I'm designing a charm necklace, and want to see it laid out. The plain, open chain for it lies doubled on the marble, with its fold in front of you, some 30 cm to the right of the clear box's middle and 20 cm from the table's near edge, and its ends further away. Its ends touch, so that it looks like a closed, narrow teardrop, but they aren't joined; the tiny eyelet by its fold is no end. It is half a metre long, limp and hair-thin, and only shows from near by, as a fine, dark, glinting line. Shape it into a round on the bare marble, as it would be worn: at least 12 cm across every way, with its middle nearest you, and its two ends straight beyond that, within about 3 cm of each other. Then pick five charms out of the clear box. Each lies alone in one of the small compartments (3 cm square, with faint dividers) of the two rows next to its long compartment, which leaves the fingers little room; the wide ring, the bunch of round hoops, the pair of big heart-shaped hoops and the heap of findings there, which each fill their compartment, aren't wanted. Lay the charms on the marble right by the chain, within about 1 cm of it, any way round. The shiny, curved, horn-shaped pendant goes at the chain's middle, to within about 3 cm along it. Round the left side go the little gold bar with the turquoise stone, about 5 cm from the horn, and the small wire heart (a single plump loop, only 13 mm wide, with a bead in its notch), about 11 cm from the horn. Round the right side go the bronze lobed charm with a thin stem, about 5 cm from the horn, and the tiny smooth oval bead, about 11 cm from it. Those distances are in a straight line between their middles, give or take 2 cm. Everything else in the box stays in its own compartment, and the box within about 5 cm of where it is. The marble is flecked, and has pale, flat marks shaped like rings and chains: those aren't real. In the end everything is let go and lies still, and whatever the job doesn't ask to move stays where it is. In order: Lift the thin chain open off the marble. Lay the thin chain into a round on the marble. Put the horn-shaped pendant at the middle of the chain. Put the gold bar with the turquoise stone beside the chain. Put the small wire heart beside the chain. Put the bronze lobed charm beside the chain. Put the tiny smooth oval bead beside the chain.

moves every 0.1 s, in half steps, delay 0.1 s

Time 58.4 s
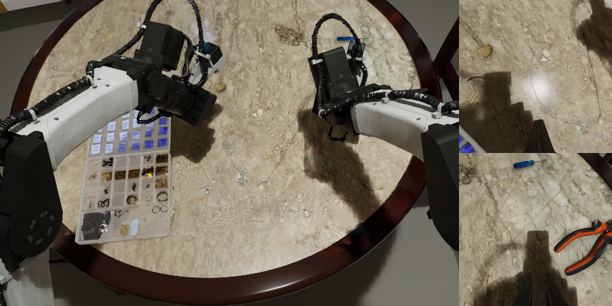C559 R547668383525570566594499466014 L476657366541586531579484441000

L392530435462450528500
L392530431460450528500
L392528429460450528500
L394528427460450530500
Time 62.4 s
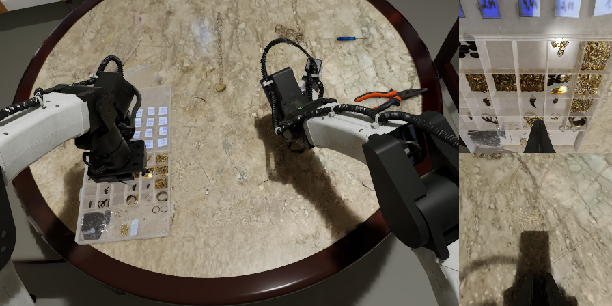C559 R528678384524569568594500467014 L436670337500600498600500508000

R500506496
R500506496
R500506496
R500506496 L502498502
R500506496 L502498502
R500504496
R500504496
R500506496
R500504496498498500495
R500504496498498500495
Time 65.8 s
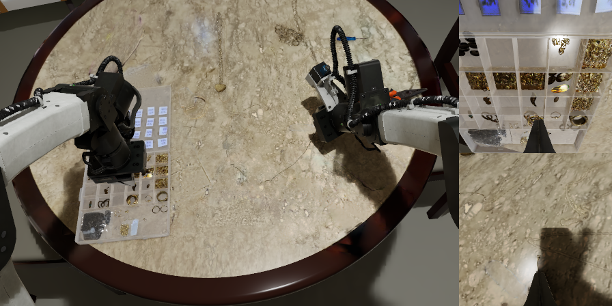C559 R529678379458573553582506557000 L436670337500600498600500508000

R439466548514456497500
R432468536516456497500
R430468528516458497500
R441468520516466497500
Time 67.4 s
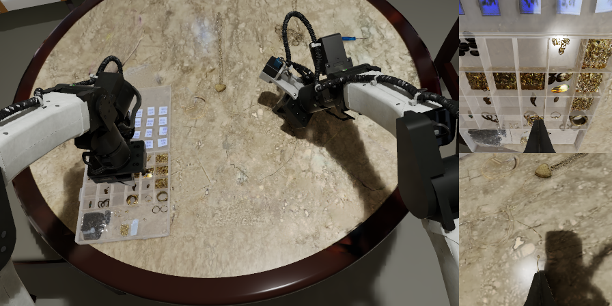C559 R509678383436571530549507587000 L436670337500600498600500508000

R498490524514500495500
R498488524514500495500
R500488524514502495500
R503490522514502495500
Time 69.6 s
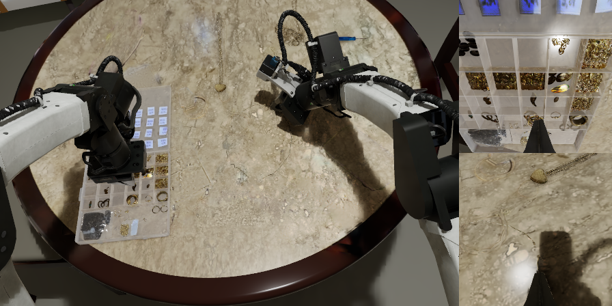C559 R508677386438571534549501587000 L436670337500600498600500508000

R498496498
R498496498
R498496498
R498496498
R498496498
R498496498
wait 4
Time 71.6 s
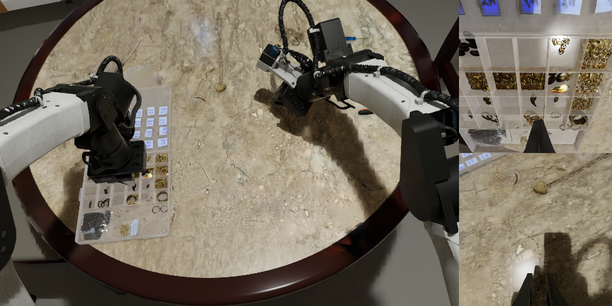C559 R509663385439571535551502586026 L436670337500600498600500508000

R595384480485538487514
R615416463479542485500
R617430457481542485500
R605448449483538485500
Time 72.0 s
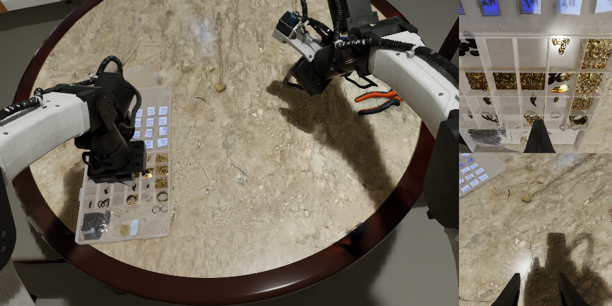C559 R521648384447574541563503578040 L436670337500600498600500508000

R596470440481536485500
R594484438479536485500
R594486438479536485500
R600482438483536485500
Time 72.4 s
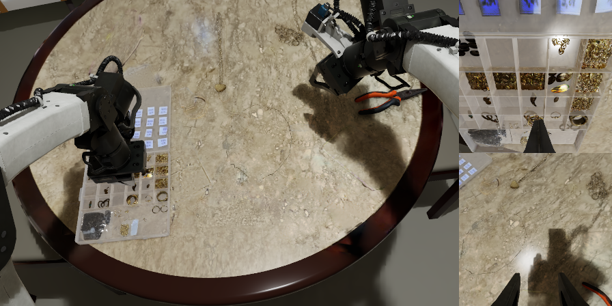C559 R533645377456579542573504569040 L436670337500600498600500508000

R600478436483536485500
R596480436485536485500
R596480436485536485500
R597486430483536485500
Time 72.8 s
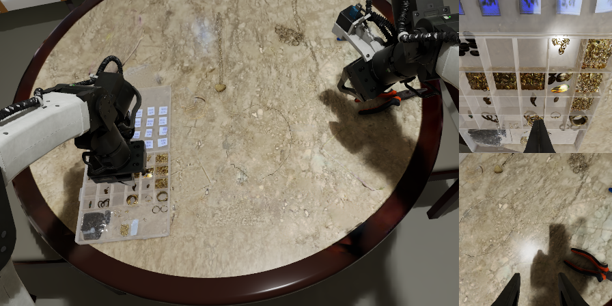C559 R545642370465583544581504558040 L436670337500600498600500508000

R595486430483536487500
R595486428483536485500
R591488428483534487500
R583490431483532487500
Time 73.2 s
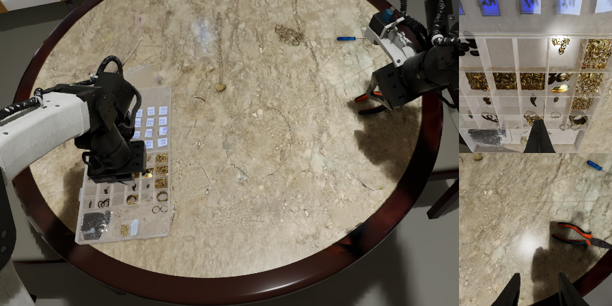C559 R556640364473586544588503548040 L436670337500600498600500508000

R568494438483528487500
R558498444485524489500
R552500445485522489500
R549502447487520491500
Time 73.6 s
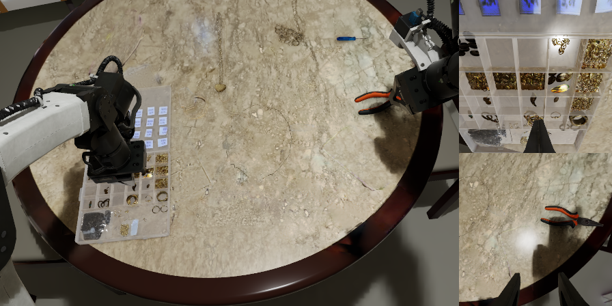C559 R565639358480588543592502539040 L436670337500600498600500508000

R545498453487520491500
R539498456489518491500
R535498458489516491500
R533498458489514491500
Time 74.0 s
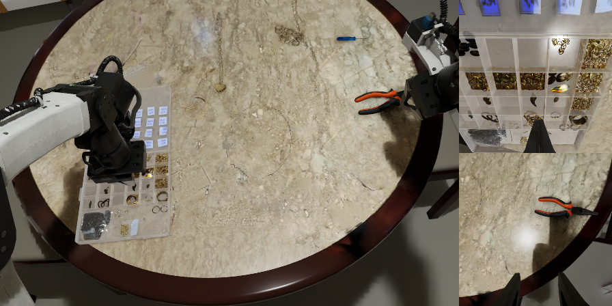C559 R568639356482589542594502535040 L436670337500600498600500508000

R528504462491514491500
R524510465491512491500
R522508467490512493500
R520500475494510494500
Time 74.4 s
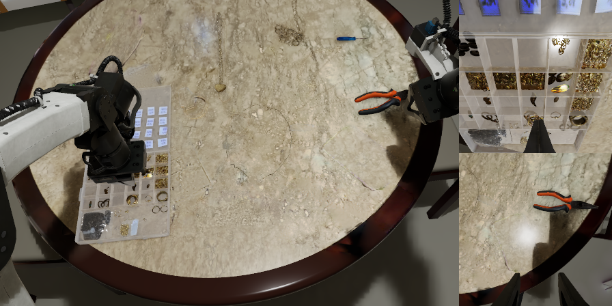C559 R569641354483590540594502534040 L436670337500600498600500508000

R519498477494510494500
R519498477494510494500
R521496477495510492500
R521496477495510492500
R517496479496510494500
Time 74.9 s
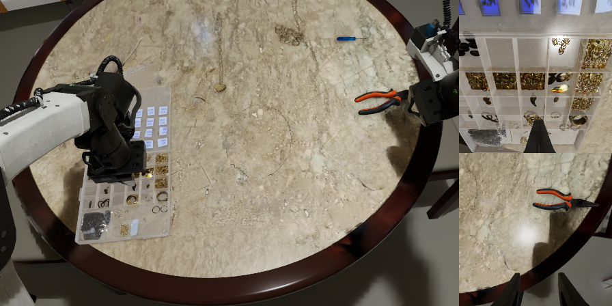C559 R570641353485590540595501533040 L436670337500600498600500508000

R511498483496508496500
R507502488496504498500
R502504494
R500504496
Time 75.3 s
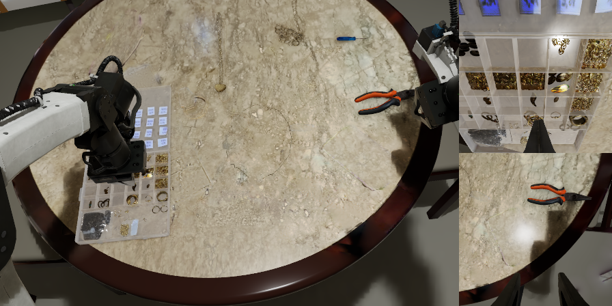C559 R572640351488591540596500530040 L436670337500600498600500508000

hold
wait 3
L494510504
L486520507500504500500
L486520507
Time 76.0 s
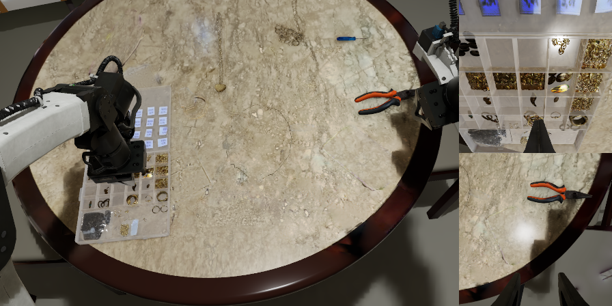C559 R572640351488591539596500529040 L436670337500600498600500508000

L488526505
L494532500
L496536496
L497540492
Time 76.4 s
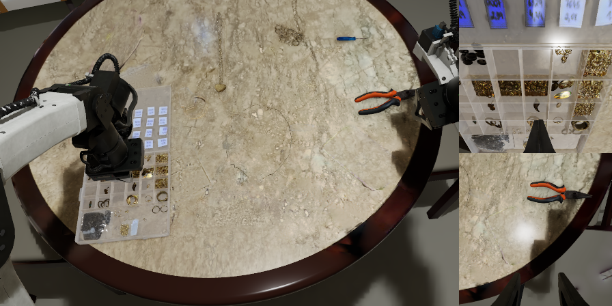C559 R572640351488591539596500529040 L435671339501600501600499508000

L495540488494502502500
L495542486492502501500
L495540484492502501500
L495538484492502501500
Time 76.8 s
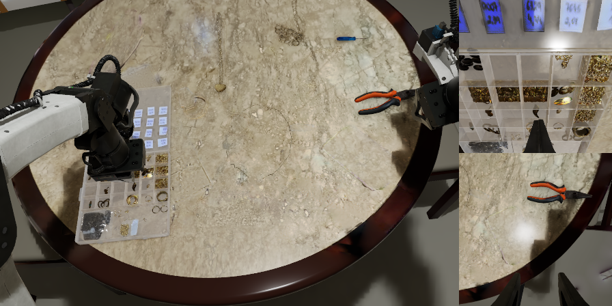C559 R572640351488591539596500529040 L435673340501600501600499508000

L495534484492502501500
L495530484492502501500
L495530482492502501516
L495530482492502501516
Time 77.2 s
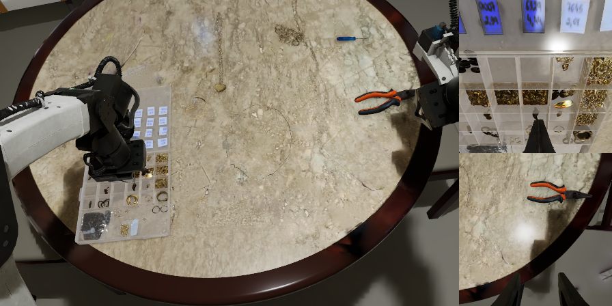C559 R572640351488591539596500529040 L435673340501600502600499508002

L495530482492502501510
L495524484492502501500
L497514492
L498504498
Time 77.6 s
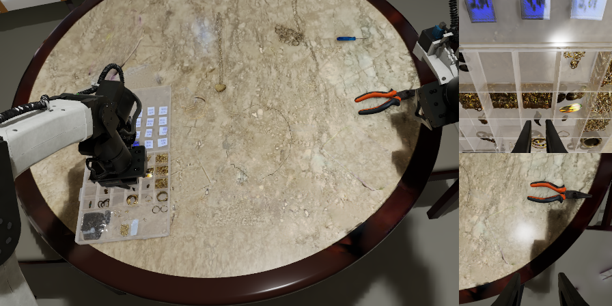C559 R572640351488591539596500529040 L434677338500600498600500507015

L498504500
L498508500
L498512500
L498512500
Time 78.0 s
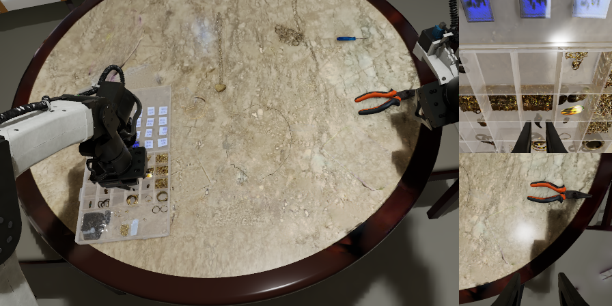C559 R572640351488591539596500529040 L434678338500600498600500507015

L500510500
L500506500
L500506498
L500506496
L498506496500500500495
L498506496498500500495
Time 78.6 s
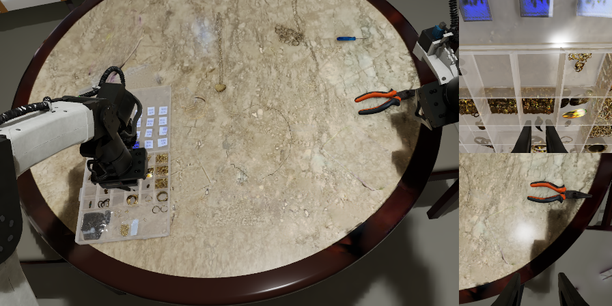C559 R572640351488591539596500529040 L434678338500600498600500507014

L498506496498500500495
L498506496498500500495
L498506496498500500495
L498506496498500500495
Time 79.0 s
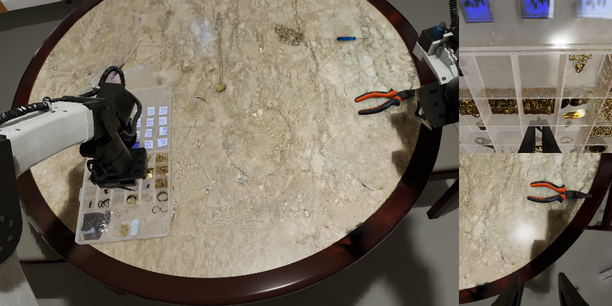C559 R572640351488591539596500529040 L434678338500600499600500507007

L498506494498500500495
L498506494498498500495
L498506494498498500507
L498506494
L498506494
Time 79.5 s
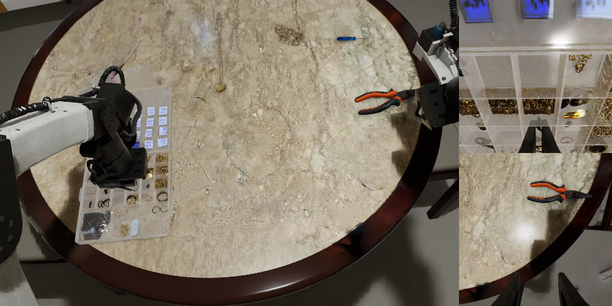C559 R572640351488591539596500529040 L434678338500600499600500506006

L500506494
L500506494
L498506494
L498506494
L498506494
L498506494
L498506494
L500506494
L500506494
L498506494
L498486494
L500468494
L500448496
L500430498
L510422501500506500500
L522420503504512500500
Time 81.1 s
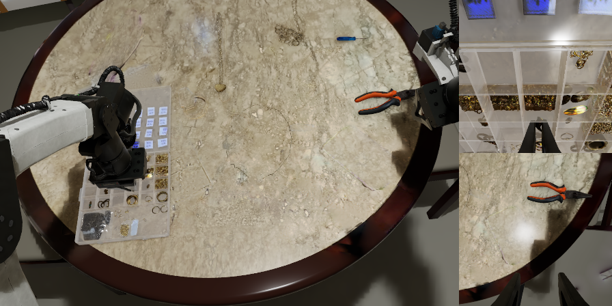C559 R572640351488591539596500529040 L434676338500600496600501506006

L546424503504526498500
L564428502506538498500
L586430503506550498500
L592436502506556498500
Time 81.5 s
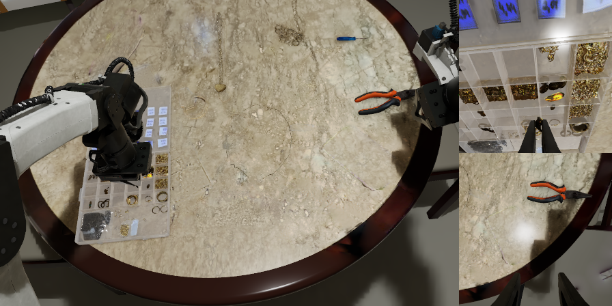C559 R572640351488591539596500529040 L439672338499600496600500495006

L590446502504556498500
L586456499502556500500
L586468495498556500500
L587474493498558502500
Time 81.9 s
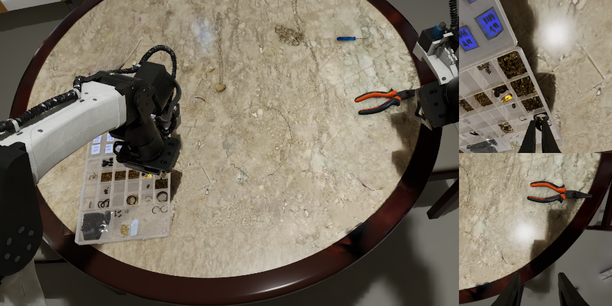C559 R572640351488591539596500529040 L453668340500600500595500468006

L587474493498558500500
L587472493498558500500
L586472495498558500500
L589474494498558500500
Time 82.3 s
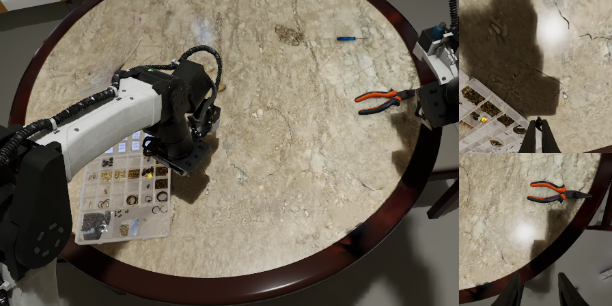C559 R572640351488591539596500529040 L466668340500600499582500442006

L589476490498558500500
L587478487498558500500
L587480487498558500500
L587482487498558502500
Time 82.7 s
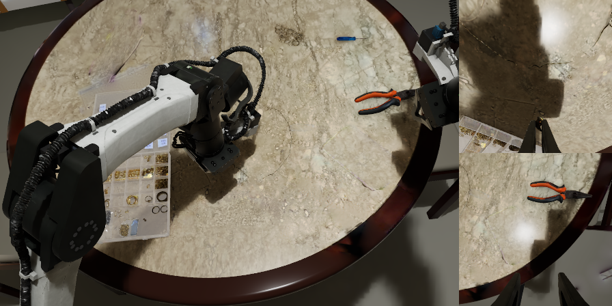C559 R572640351488591539596500529040 L482669341500600500559500419006

L581486487498556502500
L569488484498550502500
L553488483496544502500
L531482484496530502500
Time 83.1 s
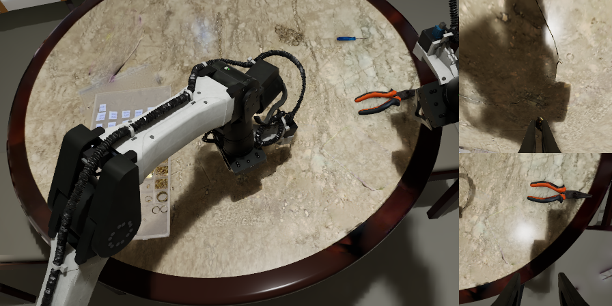C559 R572640351488591539596500529040 L494671341500600500537500407006

L527482486498520502500
L525484484498516502500
L531486486498514500500
L529488486498512500500
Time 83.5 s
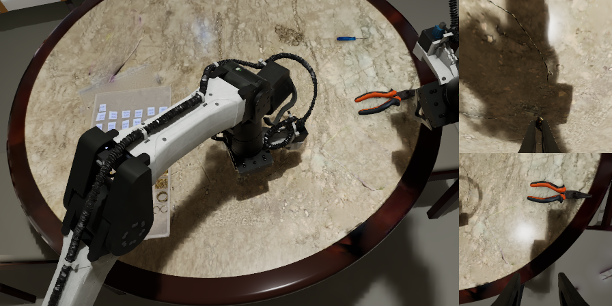C559 R572640351488591539596500529040 L496672341500600500530500405006

L521490485498510500500
L515490485498506500500
L513488487
L513492487
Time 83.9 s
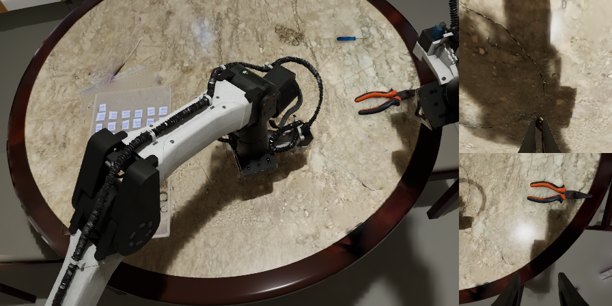C559 R572640351488591539596500529040 L497674341499600499528499404006

L513496487
L513496487
L513496487
L513494487
L513494489
L513494489
L508494493
L504494496
L502494500
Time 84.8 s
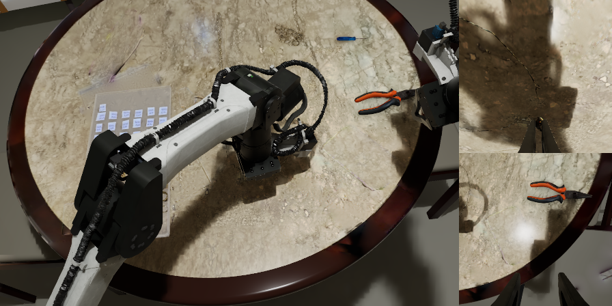C559 R572640351488591539596500529040 L499674340499600499526499403006

L500494500
L500494500
L500494500
L500494500
L500494502
L500494500
L498498500
hold
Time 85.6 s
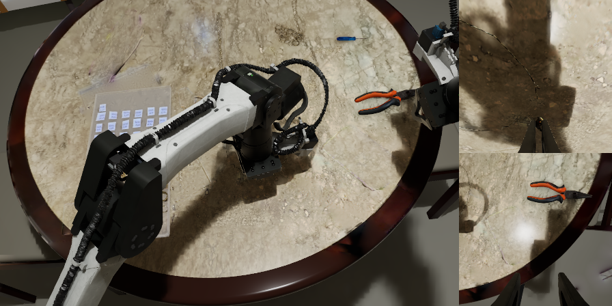C559 R572640351488591539596500529040 L499673340500600499526499403006

hold
L496506496
L496510494
L496516494
L496520494
L502518500
L506516504
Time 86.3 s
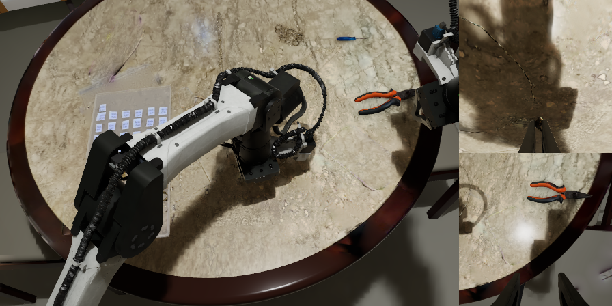C559 R572640351488591539596500529040 L498675338498600497526497403006

L508516506504500496500
L508518506
L506518504
L506518504
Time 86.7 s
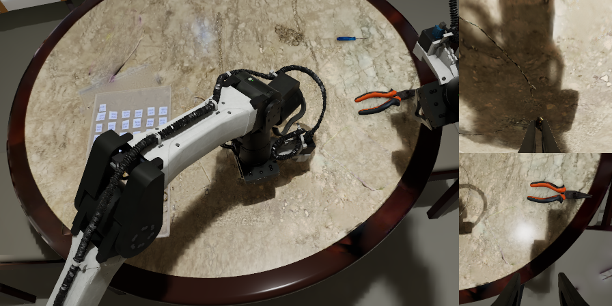C559 R572640351488591539596500529040 L498676338498600497526498403006

L506518504504500498514
L506514504504500496511
L506510504504500496506
L506506504
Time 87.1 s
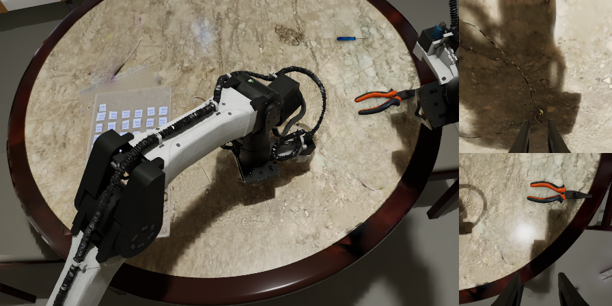C559 R572640351488591539596500529040 L498677338498600497526497403018

L498464506504496496500
L490428503504492496500
L464412502504476496500
L444398498506464496500
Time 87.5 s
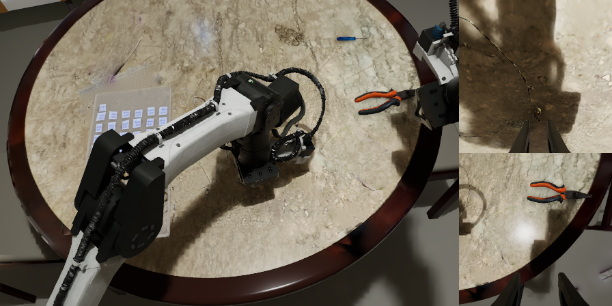C559 R572640351488591539596500529040 L497675337497600496527497404018

L420404497506452496500
L404418494506448496500
L424446495504458498500
L428464493504458498495
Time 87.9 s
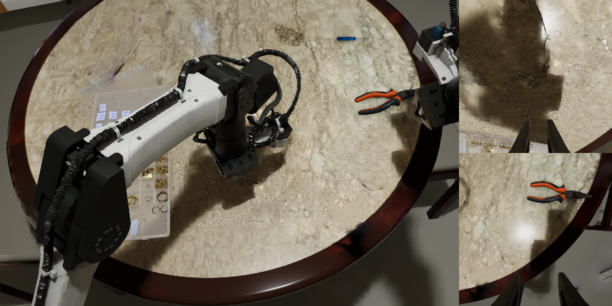C559 R572640351488591539596500529040 L484664336498600496547497412018

L428472495506456496495
L438474496508462497494
L437468508514458493495
L435468514517456491495
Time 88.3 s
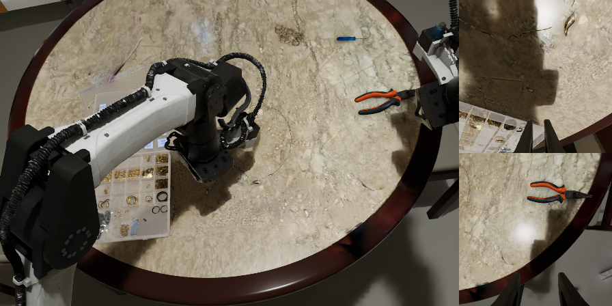C559 R572640351488591539596500529040 L474663333496600492561496421009

L445474511514462493495
L437478512514460493495
L433482512516458493500
L443484506514464495500
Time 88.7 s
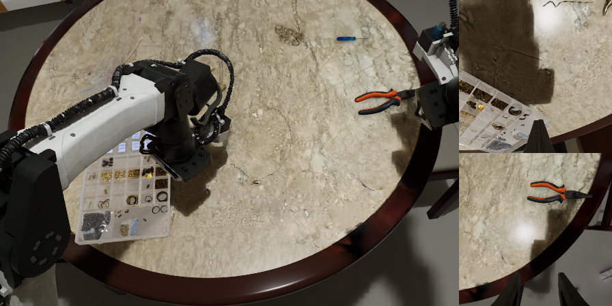C559 R572640351488591539596500529040 L464663332497600492573497432000

L437482510516460495500
L433482512516458495500
L441484508516464497500
L433486510516460497500
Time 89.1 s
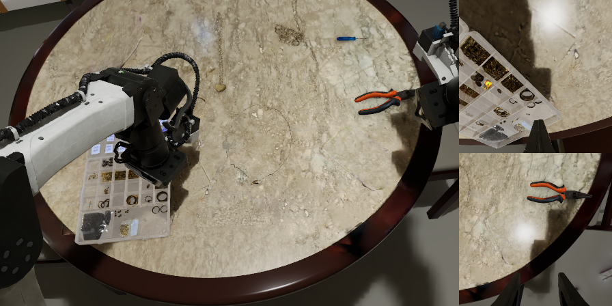C559 R572640351488591539596500529040 L451663331498600491586498449000

L429488510516458497500
L439488508514464497500
L431488510516460499500
L429490508516458499500
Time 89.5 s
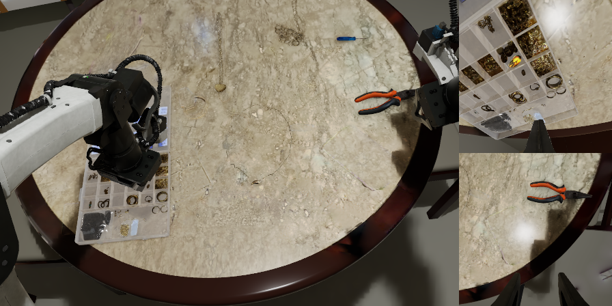C559 R572640351488591539596500529040 L441664330499600492594498465000

L437492506514464499500
L429492508516462499500
L425496507516460501500
L438494504514466501500
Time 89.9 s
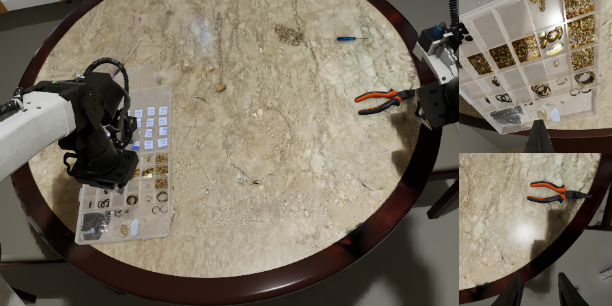C559 R572640351488591539596500529040 L432664329500600492598499480000

L435496506516464501500
L437498508516466501500
L436500504514464503500
L455496509514474503500
